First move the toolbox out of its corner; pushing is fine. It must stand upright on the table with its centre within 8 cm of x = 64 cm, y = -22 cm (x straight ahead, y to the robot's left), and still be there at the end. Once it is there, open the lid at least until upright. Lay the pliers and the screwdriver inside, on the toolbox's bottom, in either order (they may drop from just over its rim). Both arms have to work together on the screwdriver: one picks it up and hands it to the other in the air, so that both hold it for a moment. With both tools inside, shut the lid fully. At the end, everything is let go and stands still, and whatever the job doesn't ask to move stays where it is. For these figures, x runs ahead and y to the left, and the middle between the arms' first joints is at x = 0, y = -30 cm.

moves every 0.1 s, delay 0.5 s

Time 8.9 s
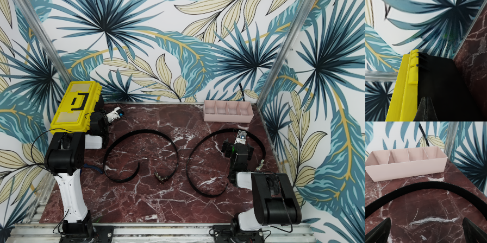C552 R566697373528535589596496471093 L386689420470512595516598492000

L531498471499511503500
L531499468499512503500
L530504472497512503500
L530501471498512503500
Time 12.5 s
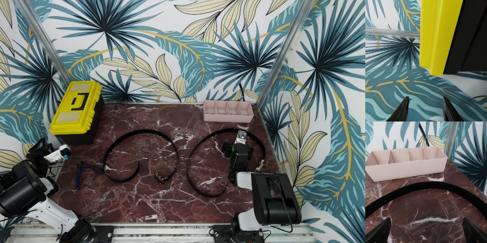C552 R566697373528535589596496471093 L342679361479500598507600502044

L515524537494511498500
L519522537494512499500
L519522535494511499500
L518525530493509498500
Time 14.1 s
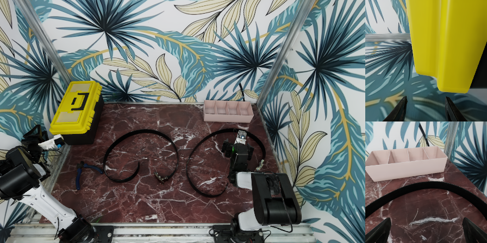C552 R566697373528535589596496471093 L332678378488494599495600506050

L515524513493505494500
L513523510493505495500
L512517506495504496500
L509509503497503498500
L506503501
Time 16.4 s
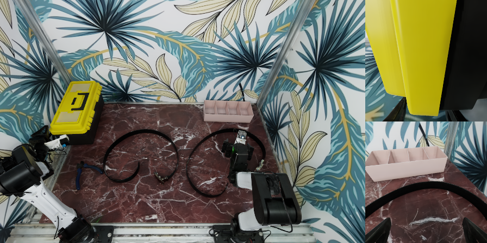C552 R566697373528535589596496471093 L336685382493501600501600499050

L555492497501521501500
L554494496501521500500
L555495496500521500500
L556494499501522500495
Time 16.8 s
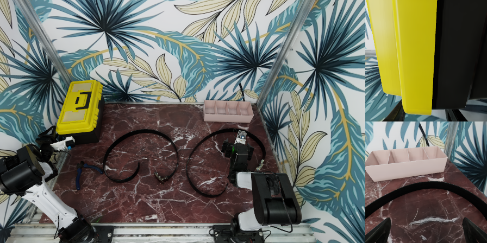C552 R566697373528535589596496471093 L346686383504501600501600499050

L555495500500522500495
L554496503500522500500
L553497504499521499500
L550498506499520499500
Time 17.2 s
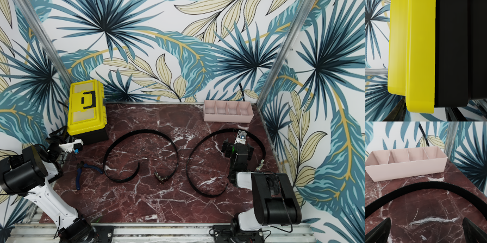C552 R566697373528535589596496471093 L360685382520501598500600499050

L543498508499518499500
L533498507499515499500
L525498509499512499500
L520500509498509499500
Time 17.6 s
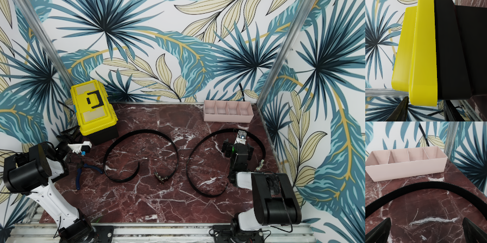C552 R566697373528535589596496471093 L375685383539500592500600500046

L517502509498508499500
L513504508497506498500
L510504508498505499500
L509505508497504499500
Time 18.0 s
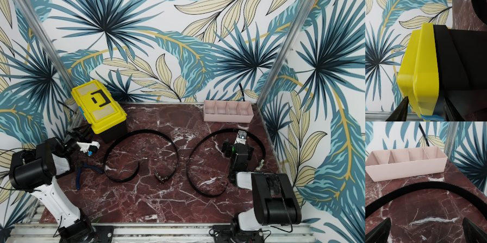C552 R566697373528535589596496471093 L388684384553499585500600501045

L509504509498504499500
L510504509498504499500
L509504509498504499500
L507504508498503499500
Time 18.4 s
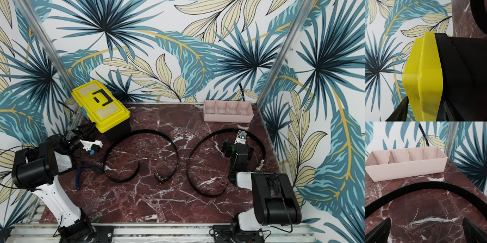C552 R566697373528535589596496471093 L392683386559499581499600502045

L504504507497502499460
L502504506497502499460
L501503505498501499473
L499505505498500499475
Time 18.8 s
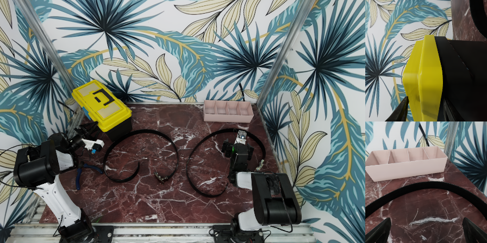C552 R566697373528535589596496471093 L395683387562499579499600502045

L499506505498500500475
L499506504498499500475
L499506504
L498505504
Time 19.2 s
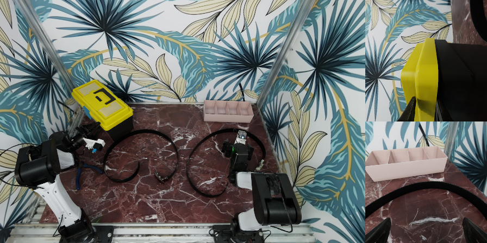C552 R566697373528535589596496471093 L397682388564499577500600501026

L498505504
L498505503
L498505503
L498505503
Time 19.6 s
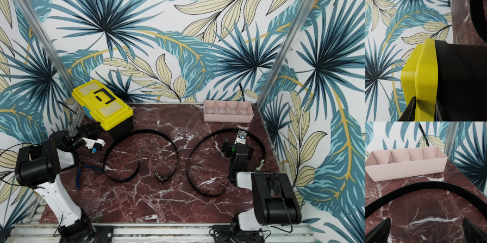C552 R566697373528535589596496471093 L397682388565499576500600501025

L498505503
L498505503
L498505503
L498505503
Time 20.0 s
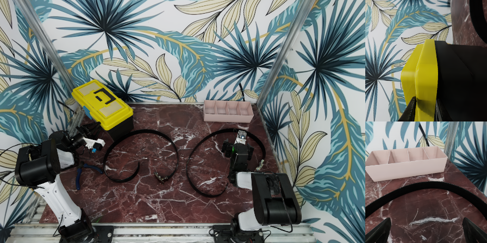C552 R566697373528535589596496471093 L397682388565499576500600501025

L498505503
L498505503
L498505503
L502503511499491500490
L505501518499484500490
L514500524499481500490
L516499526499478500490
L514498527499476499490
L511497527499475499490
L510497525499474499490
L509496522499474499490
L512496519499475499490
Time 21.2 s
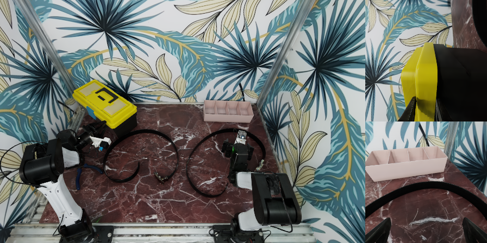C552 R566697373528535589596496471093 L405683391563499577500600501025

L515496516499475499490
L517497512499476499490
L520497509499477498490
L520497506499479498490
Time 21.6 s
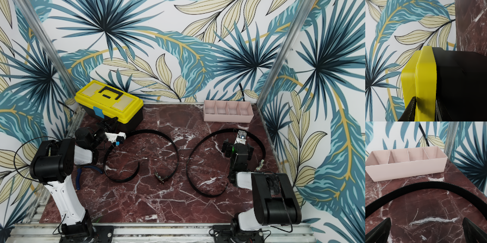C552 R566697373528535589596496471093 L417684398552500585499600501025

L518498504499481498490
L512499502500485498490
L510499501500490498490
L508499499500495498490
